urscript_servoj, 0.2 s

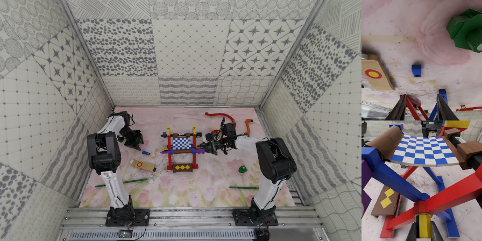R joints 15 106 58 -11 -66 -60, 323 -57 98, -4 94 -34, 100 6 5, 18. L joints 7 116 90 -71 21 -66, 354 292 71, -8 -39 -92, 96 -26 3, 41. Camera -118 57 881, 64 -1 -77, 0 -100 0
servoj([0.2662, 1.8538, 1.0120, -0.1835, -1.1599, -1.0544]) # right
rq_move(204) # right
servoj([0.1258, 2.0231, 1.5640, -1.2385, 0.3712, -1.1542]) # left
rq_move(142) # left

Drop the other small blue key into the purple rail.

rq_move(255) # right
servoj([0.1346, 2.0293, 1.5390, -1.2133, 0.3271, -1.1443]) # left
rq_move(138) # left
